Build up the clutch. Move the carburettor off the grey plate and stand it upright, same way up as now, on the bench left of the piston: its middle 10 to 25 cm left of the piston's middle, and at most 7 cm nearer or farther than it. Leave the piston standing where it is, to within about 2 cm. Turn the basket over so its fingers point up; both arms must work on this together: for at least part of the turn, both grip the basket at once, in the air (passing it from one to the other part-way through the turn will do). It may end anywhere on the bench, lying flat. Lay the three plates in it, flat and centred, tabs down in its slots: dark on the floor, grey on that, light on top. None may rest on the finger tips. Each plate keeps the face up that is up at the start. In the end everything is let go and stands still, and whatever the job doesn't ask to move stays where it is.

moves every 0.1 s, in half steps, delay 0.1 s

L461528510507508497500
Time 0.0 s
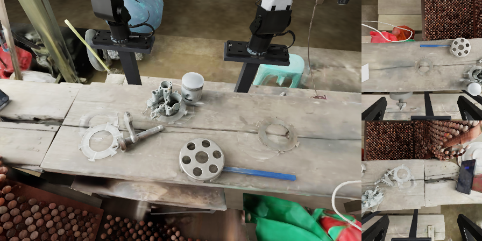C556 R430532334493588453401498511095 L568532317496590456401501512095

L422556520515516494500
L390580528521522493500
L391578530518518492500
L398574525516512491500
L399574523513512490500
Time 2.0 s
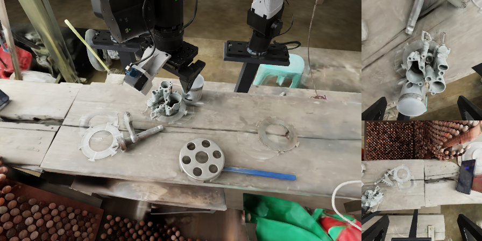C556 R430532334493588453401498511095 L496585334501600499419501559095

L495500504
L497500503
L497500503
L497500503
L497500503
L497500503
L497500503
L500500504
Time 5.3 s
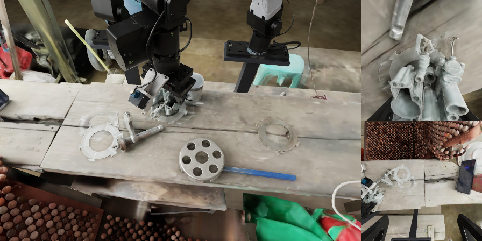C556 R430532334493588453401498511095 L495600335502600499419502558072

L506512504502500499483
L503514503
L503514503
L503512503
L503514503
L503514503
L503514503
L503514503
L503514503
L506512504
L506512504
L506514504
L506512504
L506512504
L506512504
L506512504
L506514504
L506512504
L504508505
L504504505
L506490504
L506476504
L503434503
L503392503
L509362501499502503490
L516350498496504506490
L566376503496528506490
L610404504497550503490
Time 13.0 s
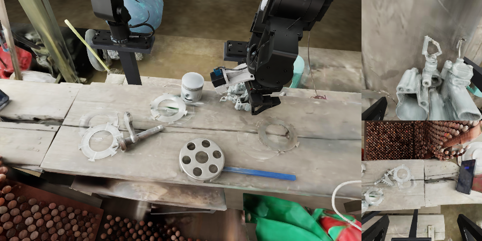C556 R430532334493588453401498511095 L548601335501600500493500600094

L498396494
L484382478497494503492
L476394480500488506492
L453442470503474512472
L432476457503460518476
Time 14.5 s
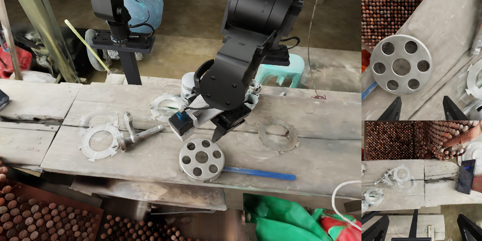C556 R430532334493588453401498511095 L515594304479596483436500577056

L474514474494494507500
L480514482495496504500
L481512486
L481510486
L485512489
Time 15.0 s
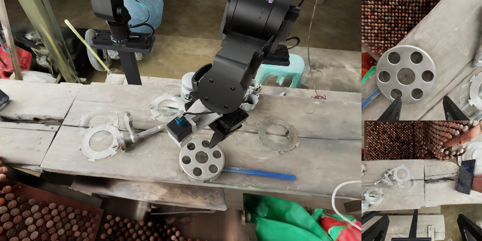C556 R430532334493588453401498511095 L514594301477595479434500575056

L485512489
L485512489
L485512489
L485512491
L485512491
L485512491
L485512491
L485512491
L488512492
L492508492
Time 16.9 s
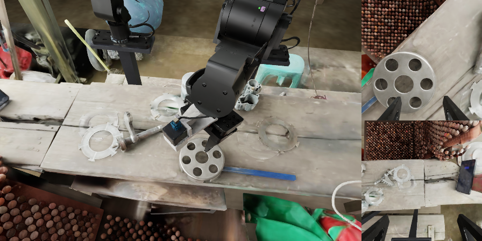C556 R430532334493588453401498511095 L511597300476595478433500575056

L483534485
L488522481
L492520486
L495516489
L497512493
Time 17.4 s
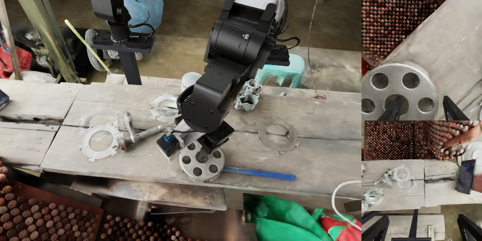C556 R430532334493588453401498511095 L508603298475595479434500575056

L500508496499500498464
L501506497501500497464
L502504499502500499475
L502504499502500499474
L502504499501500497474
L502504499
L502504499
L502504499
L502504499
L502504499
L502504499
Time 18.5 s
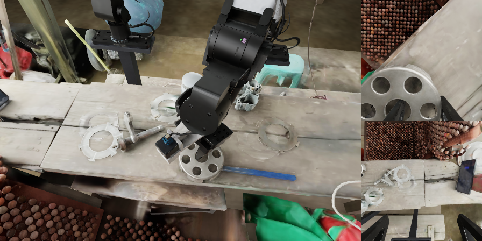C556 R430532334493588453401498511095 L508604297475594478433500575046

L502504499
L503504501
L503504501
L503504503
L503496503
L502488504
L502446504
L500404504
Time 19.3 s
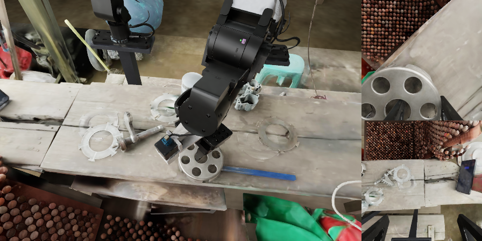C556 R430532334493588453401498511095 L508604297476595479433500575046

R520512496504502479493 L493390505511490515490
R541526494506506458493 L489384505518480532490
R561538490511506439489 L486388512526470546490
R570544490513508427492 L485390515533466553490
R577546492513510423488 L480388515535464557490
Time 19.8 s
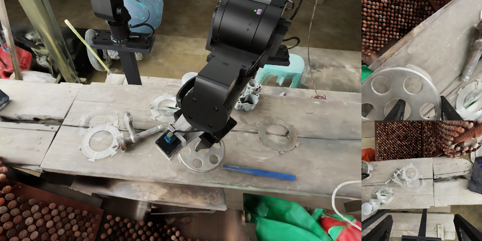C556 R435535333507589455402513512083 L507594299470595489427485567046

R581544492514510420492 L472382516534464560490
R583536491512510419489 L469378519532464562490
R581532486512510419493 L467374520533464564490
R580530484509510418489 L468370516533462564490
R578526480509510418492 L468372516533462564490
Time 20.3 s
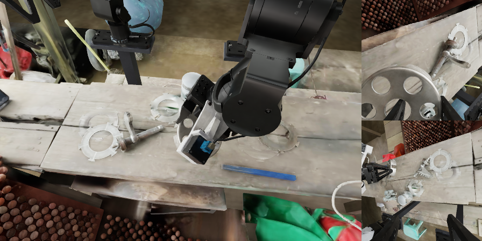C556 R448545332543582463418553522065 L505583301446584501422450539046

R576522479507512419488 L468372518533464564490
R575518477507512419492 L471374519532464567490
R575516477506512420489 L472376520534464566490
R574514476505510418493 L473376518532464567490
R574512474505510418489 L473374513532466567490
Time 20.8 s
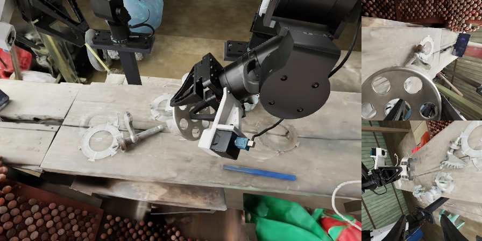C556 R461554330572559464451580534047 L502571304424565502435424502046

R574508474505510418492 L474370511530466568490
R569500473505510418489 L475366508528466568490
R564490471501508419492 L477364507527466569490
R576474460492504440500 L479358507524468568490
R592466446486500460500 L479354507522468569490
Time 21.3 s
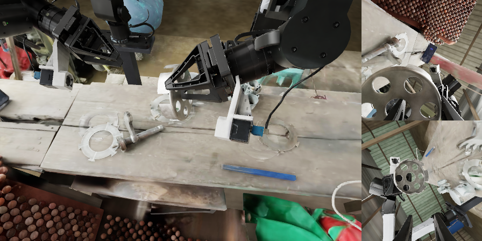C556 R474564328587527459494588547030 L499561307409541491465414463046

R594464450485496474500 L484370502509480553490
R588466457485498480500 L487388505495492539490
R556470464488502488500 L494408502485500526490
R520470470490508491500 L499426507482502518490
R500472478490508496500 L501438513482504514490
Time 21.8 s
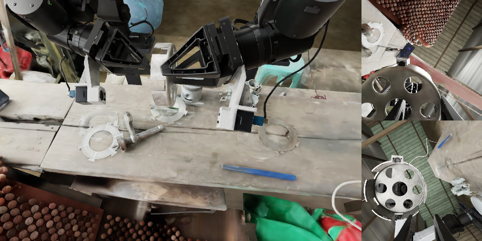C556 R489563322591514462505589544030 L496552305405523482489415448046

R497484488493504499500 L502442514481504512490
R498494494 L502446516480506510490
R498496496 L502446516479506511490
R501496497 L502446516478506509490
R501496497 L502446516478506509490
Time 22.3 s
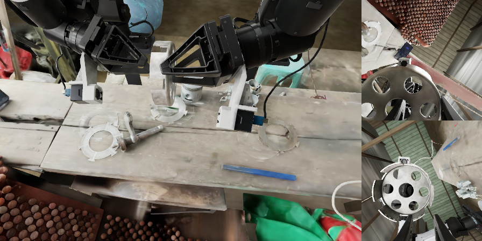C556 R489561321591512459507590542030 L496551305404522481491416447046

R498496496 L502446516480506508490
R498496496 L502446516480506508490
R498496496 L502446516480506508490
R499496498 L502446516480506508490
R498496496 L502446516480506508490
R501496497 L502446516480506508490
R501496497 L502452514480506508490
R498496496 L500464511483504507490
R498496496 L500482504491502504490
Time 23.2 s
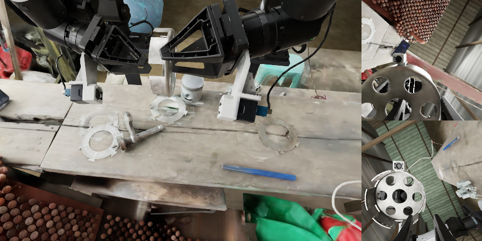C556 R489561321591512459507590542030 L496546306403519482492412452046

R498496496 L500496500
R500496496
R498496496
R498496496
R498496496
R501496497
R501496497
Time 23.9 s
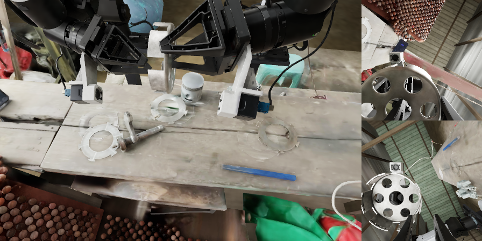C556 R489561321591512459507590542030 L496544307403517482493411454046

R499496498
R498496496
R521500489498502501500
R543502484502502504500
R552504478
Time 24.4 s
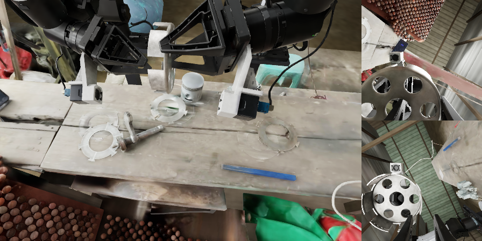C556 R490561320590513459506590542030 L496544307403517482493411455046

R546502474
R529494471496506502500
R521490472494506500500
R515488479493504499500
R512488482493504499500
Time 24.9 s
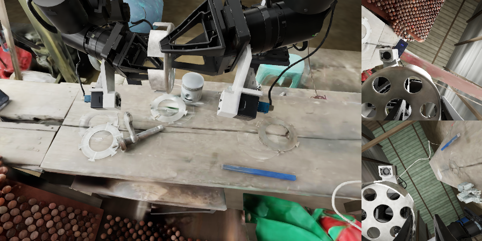C556 R497563318590516460505589545030 L496544307403517482493411455046

R507488486494502500470
R506486489494500500470
R506492493496500500489 L500496500
R505496496 L499496498
R505496496 L499496498
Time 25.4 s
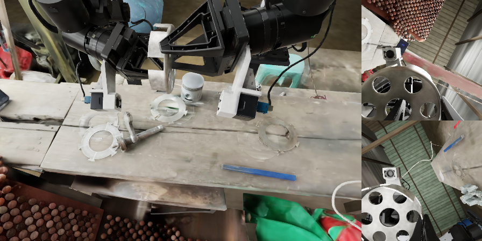C556 R498562317590515458506589545004 L496545307403517482492410456046

R505496496 L501496497
R505496496 L501496497
R505496496494500502497 L501496497
R505496496 L499496498
R506496498 L499496498
R506496498 L499496498
R504496498 L501496497
R504496498 L501496497
R506496498 L499496498
R506496498 L499496498
R506496498 L499496498
R506496498 L501496497
R506496498 L499496498
R504496498 L499496498
R504496498 L499496498
R504498498 L499496498
R502498499 L499496498
L499496498
L499496498
R502498499 L499496498
L499496498
L499496498
L499498498503498501514
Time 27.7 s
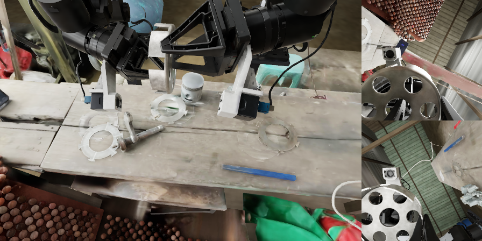C556 R498562316590515458506589545004 L496545307403517482493410457046

L499498498503500501512
L499498498503500501510
R500496500 L497502503
L497502503496504500500
L497502503493504499500
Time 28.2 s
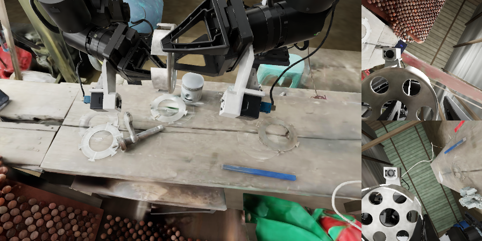C556 R499562316589515458504591541004 L497544306403517480495412453057

L497502503493506499500
L497502503493506499500
L496502506493506499500
L496502506493506499500
L498502505493506499500
L498502505493506499500
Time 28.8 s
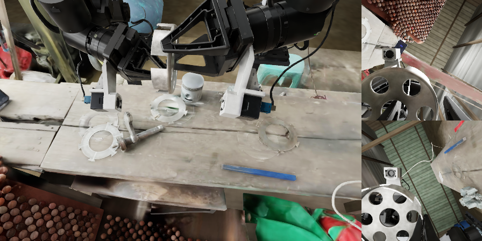C556 R499562316589515458505591542004 L497544306404517480495412452057

L496502506493506499500
L496502506493506499500
L496502506491506499500
L496502506491506499500
L496502506491506499500
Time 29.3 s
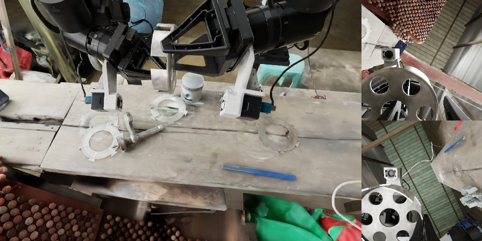C556 R499562316589515458506590543004 L497544306404517479495413452057

L496500506491506499500
L496500506491506499500
L496502506491506499500
L496500506491506499500
L496502506491508499500
L496500506491506499500
L496502506491506499500
L496502506491506499500
L496500506491508499500
L496500506491508499500
L496500506491508499500
L496502506491506499500
L496502506491506499500
L496500506491506499500
L506500508491506499500
L516498508491506499500
L546494516491506499500
L570494523493508499500
R503516497503500523497 L591508525495508489500
R506528498503500544497 L595532525500508478500
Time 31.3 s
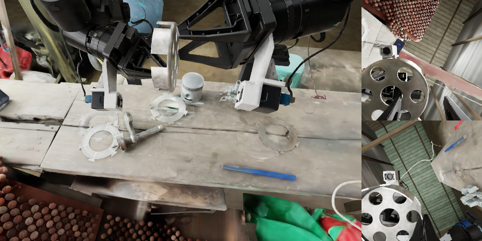C556 R499562316590515458505590543004 L504540307403515479496411456057

R510536498505500563497 L595562525508510458500
R510546502507500573497 L595584530513514443500
R504568509513500579497 L599606539518516430494
R496582512518502584497 L610634545527516419494
R493584514518504584497 L622642553530514412495
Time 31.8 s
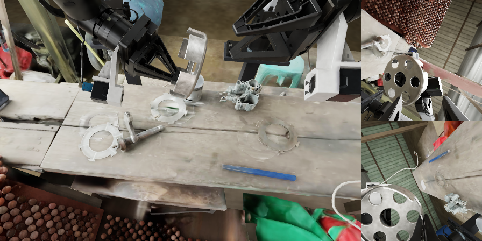C556 R503564315579545459473586542004 L521541305409535478476412460053

R489584511516504586497 L625636561530518412500
R486584508516506586497 L619626567531520413500
R482578503516506586497 L619616561530520416500
R479572502515508587497 L622610553528518417495
R475568502512508586497 L624606548528516417495
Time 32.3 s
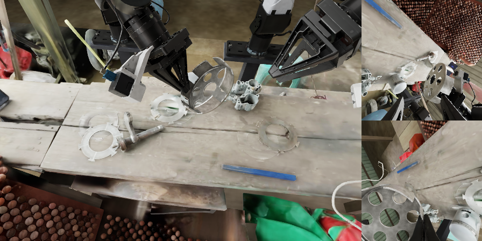C556 R506574316549579464435561546004 L542558309438577484436438454049

R471564503510508587497 L627602545528516417494
R467560505511508589497 L629600544529514419500
R465554504511508589497 L633598544529514419500
R463550505509510589497 L634600546531512418500
R460576508508510570497 L600596543529512440500
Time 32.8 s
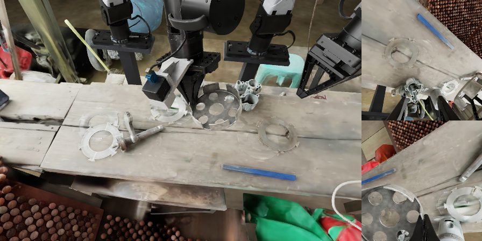C556 R509582315509594468414523545004 L563570311480597489414477454042

R457602511506512552497 L566590538527510461500
R453608513506512534497 L540574533524510479500
R460602508502512525497 L526562530521510487500
R470580502498510516497 L518548532520510492500
R480564498496508512497 L515540535521508493500
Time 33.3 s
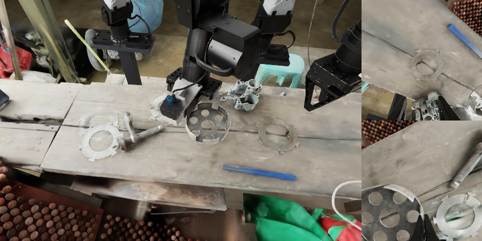C556 R506597317488595472411502546004 L571579312498600492411494454042

R480550498496508512497 L514536538524508494500
R478546500498508512497 L512536540524508496500
R476542506499508513497 L511536541524508496500
R473540509502508514497 L511536541524508496500
R472536510502508514497 L511536541524508496500
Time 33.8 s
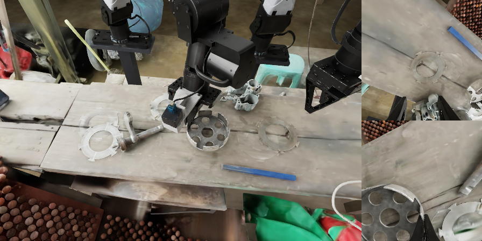C556 R507602315489595470412505547004 L572579311499600491411495454042

R472532510502508516497 L511536541524508496500
R470530512504508516519 L511536541524508496500
R470528512504508516519 L509532537523506497500
R470528512504508516514 L507520527516504498500
R469528515504506516500 L503508518510504498500
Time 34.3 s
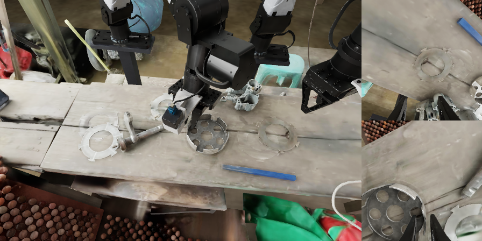C556 R507603315489594469412506547021 L573583314500600498410499456042

R469528515505506517500 L503502512506502500500
R470528517506506515500 L500502511
R473528518508506514500 L500502511
R474528520508504514500 L499502509
R474528520508504514500 L501502508
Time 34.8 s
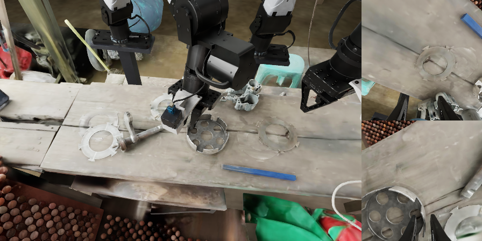C556 R507603314488594467412505548021 L573583315500600499410500457042

R474528520508504514500 L501502508
R474528520508504514500 L499502509
R474528520508504514500 L499502509
R475528519508504514500 L499502509
R477526518507504512500 L499502509
R484518513506502508500 L499502509
R488510512505502507500 L500502506
R489508511504500505500 L500502504
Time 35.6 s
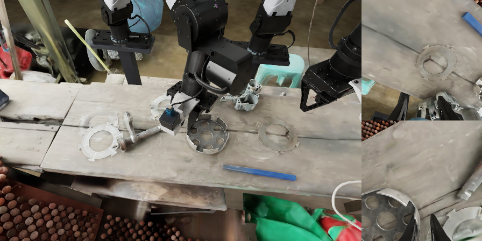C556 R505605315485594469413502549021 L573583315500600500410500457042

R489508509504500505500
R489508511505500507500
R489508511505500507500
R489506509504500505500
R489506509504500505500
R489508511505500507500
R489508511505500507500
R489508509504500505500
R489508509504500505500
R489508511504500505500
R489508511505500507500
R489508509504500505500
R489508511504500505500
R489506511504500505500
R489502511505500507500 L500526500
R489496509504500505500 L500552500
R489480509504500505500 L500576500
